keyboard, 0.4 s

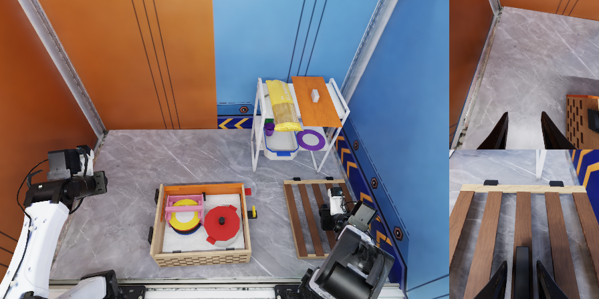R 375 837 414, -2 68 73, 100 0 3, 36. L -411 653 429, -11 77 62, 98 -1 18, 40. Camera 891, -1 76 65, 100 1 0

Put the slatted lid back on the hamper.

R> f1 s2 x36 L> x1
